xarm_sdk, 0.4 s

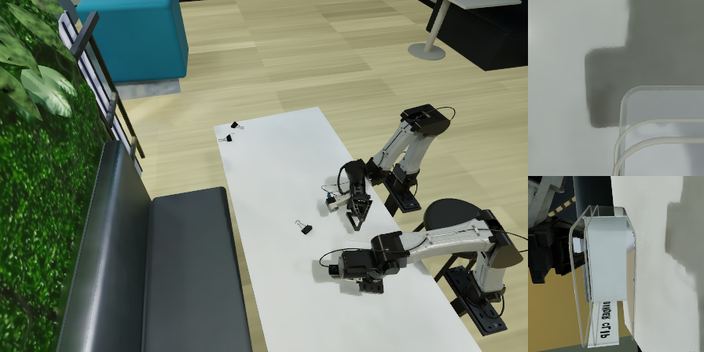R 296 -50 117, 33 93 -18, -9 -16 -98, 79. L 361 131 93, -6 -16 -99, -32 -93 17, 2. Camera 727 422 979, -14 -66 -74, -98 22 -1
right.set_servo_cartesian([295.9, -50.0, 117.1, -100.6, 1.8, -19.9])
right.set_gripper_position(729)
left.set_servo_cartesian([361.1, 130.5, 92.5, 170.1, 0.4, -19.3])
left.set_gripper_position(17)

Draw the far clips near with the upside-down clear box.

right.set_servo_cartesian([311.1, -23.8, 116.2, -99.6, 1.3, -19.0])
right.set_gripper_position(717)
left.set_servo_cartesian([361.2, 130.9, 92.5, 170.1, 0.5, -19.2])
left.set_gripper_position(0)
